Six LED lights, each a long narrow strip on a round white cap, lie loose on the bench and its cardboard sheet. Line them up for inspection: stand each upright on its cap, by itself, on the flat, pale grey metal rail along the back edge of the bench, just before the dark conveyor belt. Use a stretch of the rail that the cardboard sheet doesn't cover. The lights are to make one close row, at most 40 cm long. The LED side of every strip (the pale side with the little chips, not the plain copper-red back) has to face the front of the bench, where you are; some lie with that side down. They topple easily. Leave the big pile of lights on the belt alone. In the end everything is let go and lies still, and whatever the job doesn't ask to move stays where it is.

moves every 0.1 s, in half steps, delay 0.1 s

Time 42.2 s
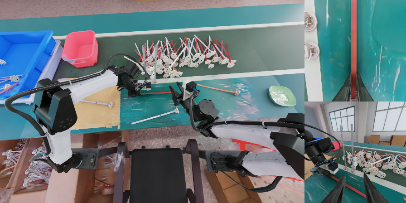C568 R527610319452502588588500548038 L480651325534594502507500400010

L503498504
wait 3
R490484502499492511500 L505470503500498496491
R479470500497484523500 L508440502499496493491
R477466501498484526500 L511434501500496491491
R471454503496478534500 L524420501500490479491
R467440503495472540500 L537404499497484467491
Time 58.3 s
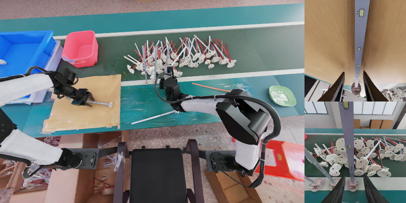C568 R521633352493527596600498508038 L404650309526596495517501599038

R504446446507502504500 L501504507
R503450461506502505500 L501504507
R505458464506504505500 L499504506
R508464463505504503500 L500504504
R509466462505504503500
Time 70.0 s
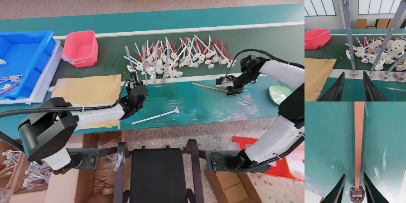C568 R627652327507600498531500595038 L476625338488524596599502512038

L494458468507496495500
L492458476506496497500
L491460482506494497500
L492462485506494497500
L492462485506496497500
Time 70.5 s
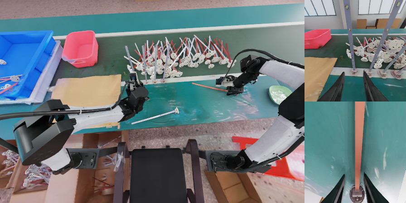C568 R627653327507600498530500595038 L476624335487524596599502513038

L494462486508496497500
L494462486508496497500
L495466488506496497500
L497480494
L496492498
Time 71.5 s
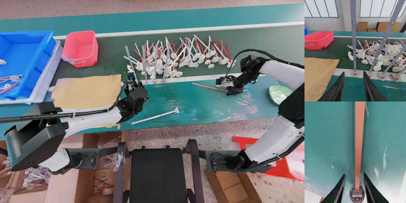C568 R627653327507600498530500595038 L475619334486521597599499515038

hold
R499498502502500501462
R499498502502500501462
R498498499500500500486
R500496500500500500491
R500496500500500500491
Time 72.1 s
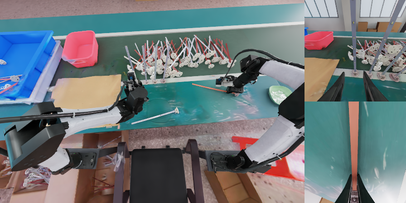C568 R627653327507600498530500595009 L475619334486521597599499515038

R500496500500500500491
hold
hold
hold
hold
hold
R501498503
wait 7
R488470501503498504491 L517500493500514496500
R478442500503496506491 L532502485501526489500
R478440504505496507491 L531502485500526491500
R454444514511494513491 L534498479499530493500
R429460510511490522491 L537488477500532491500
R415472503508488524491 L537484477501532489500
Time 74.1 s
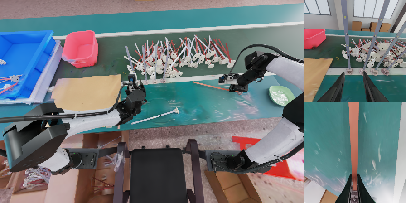C568 R625645326505600500530499595009 L479621332500521598600493502038

R401478495506486528491 L539486473503532490500
R393486484502484530491 L538486470503532490500
R387492479500484534491 L537488468502534492500
R413498481499488527491 L528488476503526495500
R413496481499490529491 L527484474503526495500
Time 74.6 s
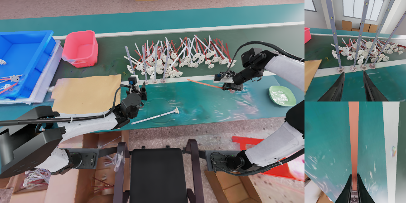C568 R608639326490599505521497598009 L486619328520519596597486482038

R407492478499488529491 L529482470504528493500
R393488475498486533491 L533478463506532492500
R414490482499490527491 L527482471505524494500
R415490480497490528491 L526484468505526496500
R409490475496490529491 L526482464505528494500
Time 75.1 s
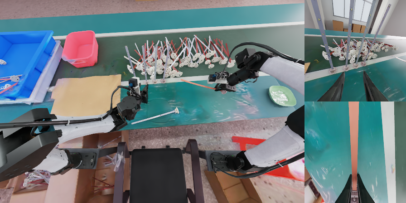C568 R596637324478597505514498599009 L490617324534516593593482469038

R393488471497486532491 L527476458508532493500
R414490475497490528491 L522480466507524495500
R415486476495492527491 L521480464506524497500
R413486472493492530491 L521478459507528495500
R395484467494488533491 L523472451509532491500
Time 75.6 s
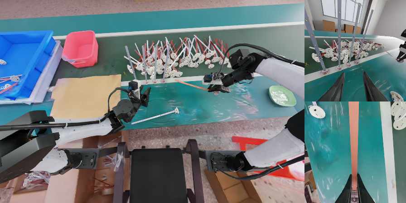C568 R583634321465594503506499600009 L493615318548512587587480455038

R417488472494490529491 L520478463507524495500
R417484472494492529491 L519482460508526497500
R415482469491490529491 L517478455509528496500
R398478462489488533491 L519472447513530493500
R419482469492490528491 L515476458510524494500
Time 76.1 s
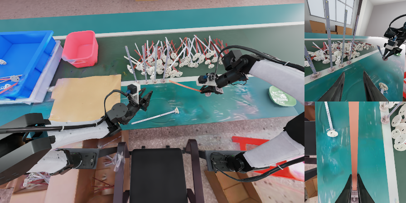C568 R569631317452588498498501600009 L496612312561506579578478441038

R420482467490492528491 L514480456509524496500
R415480464489490530491 L513478450511526497500
R401476457487488534491 L513472441513530493500
R422482464488490527491 L510476455511524497500
R425478463488490527491 L509480453511526497500
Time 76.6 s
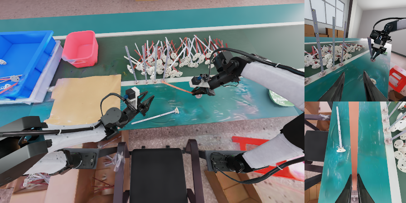C568 R553627312440579491488503599009 L499608303573498568566479428038

R418474462487490529491 L507476447514528496500
R404470454485486533491 L506474437514530494500
R426476461486490527491 L505480451511524497500
R427476462483490527491 L505480448513524498500
R423472462482488529491 L500478444514526494500
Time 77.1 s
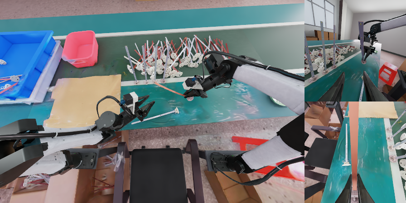C568 R542623307432571484481504598009 L499605296581492558556481419038

R407468453481484531491 L500474435517530493500
R426476465484490526491 L502482449513522498500
R425474470483490527491 L502490467507514499500
R425474467481488528491 L500492479505508498500
R417472461478486529491 L498494486504506500500
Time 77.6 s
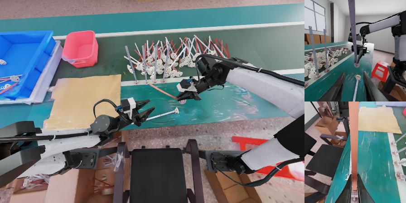C568 R529618300424560474472506596009 L500602289587487547545485412038

R430478470481488524491 L499494488
R440486473480490521491 L498494490
R447490477479490518491 L497496492
R449490477480490517491 L498498495
R452492479481490515491
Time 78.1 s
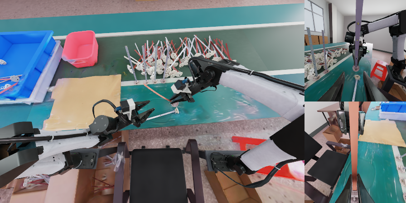C568 R521613295421551466465506593009 L500601288588486545543486411038

R458494480482492513491
R462498482483494511491
R465500484483494511491
R467500485482494509491
R467502485482494509491
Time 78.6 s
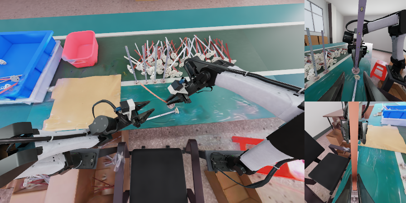C568 R516611292419545462461507592009 L500601287588486545543487411038

R469502486484494510491
R473504488485494508491
R477506492486496506491
R480508494486496504491
R480508494486498504491
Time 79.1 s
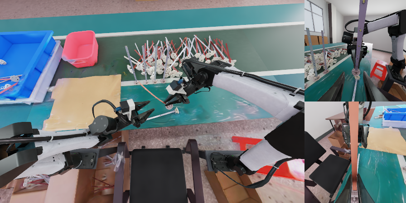C568 R514610291419543460459508591009 L500601287588486545543487411038

R480508494488498505491
R481508492487496502491
R486508493488498501491
R492504498495498502491
hold
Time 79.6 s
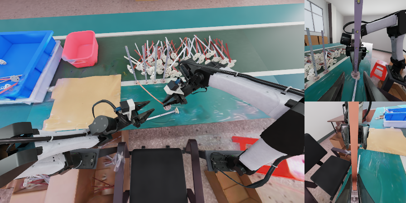C568 R512611291419540457458512590009 L500601287588486545543487411038

hold
hold
hold
hold
L517496507501498498500
L530494511502498496500
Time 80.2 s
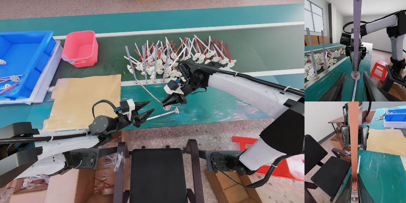C568 R511611291419539457458511590009 L500601287588486545543487411038

L538490518503498495500
L539496525
L527504521
L526504520
L526508520
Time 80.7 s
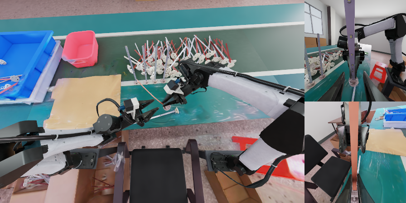C568 R512611291419539457458512590009 L505598288589482543541487410038

L526510523499494502500
L526512523499494502500
L526512523498494504500
L525510522498494504500
L519510519
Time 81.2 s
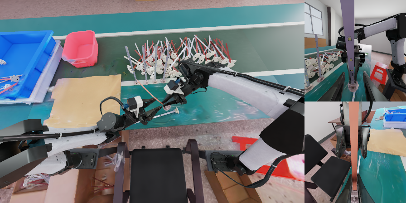C568 R512611291419539457457511590009 L508597289588482543541487410038

L516512517
L511516517498496504500
L512516515
L512516515
L512516515
L507512513
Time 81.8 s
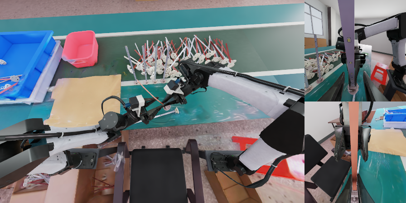C568 R512611291419539457457511590009 L509598290588483543542487410038

L502504510
L501500507
L500502504
hold
hold
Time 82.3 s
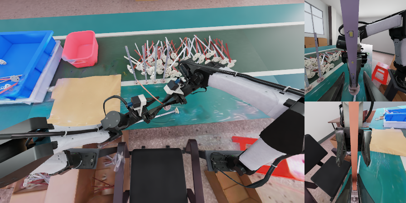C568 R512611291419539457458511590009 L510598291588483544543487411038

hold
hold
L500500500500500500462
L500500500500500500462
L501500498500500500486
L501500498500500500491
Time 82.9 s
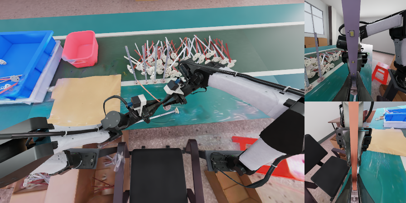C568 R512611291419539457458511590010 L510598291588483545543487411010

L500500500500500500491
L499500502500500500491
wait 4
R500500500500500500530
R500500500500500500530
R500500500500500500520
hold
hold
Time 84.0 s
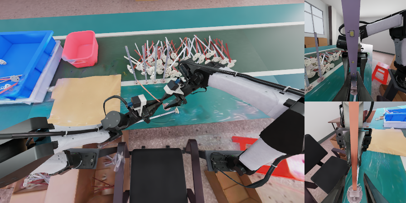C568 R512611291419539457458511590038 L510599291588483545543487411010

hold
R525490513 L482506500499496502491
R550480526 L462514503496492503491
R542482531505500503500 L461514502496492503491
R542492536512498502500 L455514530494480503491
R539500520510494494500 L451504558492468503491
R526520507512490481500 L446510578488460505491
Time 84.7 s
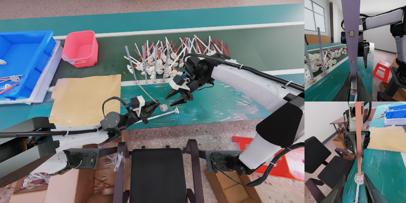C568 R519607293422541453457519588038 L506604294586490551549486414010

R512540499514490473500 L444508586486456504491
R505540494511492474500 L456492567491464500491
R501546485508492468500 L455482569495464497491
R495552479507490461500 L452482574495462497491
R495546484505494464500 L457482565496466495491
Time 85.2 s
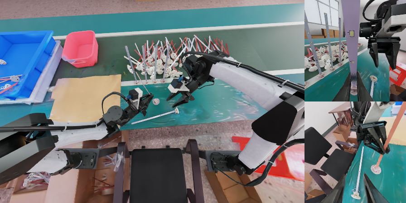C568 R520613292431554452455518587038 L499611306574501567567485427010

R498548486507496461500 L452486565495464497491
R502552488509498457500 L447494567493460501491
R500542491510498464500 L451494558494466499491
R500544491511498463500 L443492561495462497491
R502548496515500458500 L439498565493460501491
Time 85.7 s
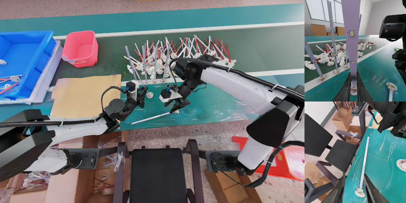C568 R519621287448570451455525585038 L492613318558508581581486443010

R502540501513502466500 L447498554496466500491
R502540501517502464500 L440498554496462500491
R503542504520504461500 L434506556494460503491
R502534505519504467500 L441504548495466502491
R502534505522506466500 L434504549496462503491
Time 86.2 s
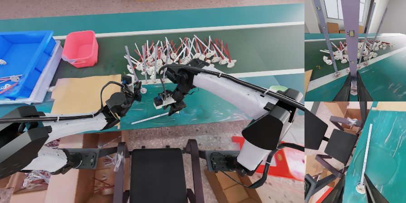C568 R518628285467585459459527587038 L481615329537515592593489464010

R503534511526506464500 L427508548495458506491
R503528511520506470500 L438506540495466504491
R501528512526508468500 L429504540497462505491
R501528516531508467500 L423506543496458507491
R502522514526508473500 L435504534497466505491
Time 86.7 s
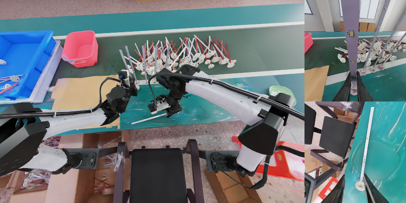C568 R518632285482594470464522590038 L472618335519521596598494482010

R499518515530510473500 L434504535498464504491
R500518522535512471500 L433506537500464504491
R498514521530510477500 L446502530501470503491
R496510520532510478500 L456510536501478503491
R496508525535512480500 L471512539500484500491
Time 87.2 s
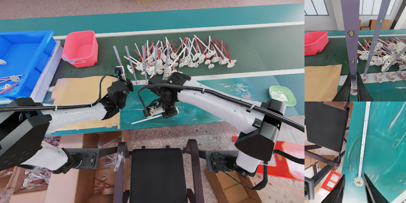C568 R516635285497599486469512594038 L462620341500524597600500500010

R495506522534510482500 L475514539500488500491
R497504519525508486500 L481516533501490498491
R502504517516508490500 L487516525501494498491
R504504518512506495500 L491514522
R502502513508504497500 L490510519
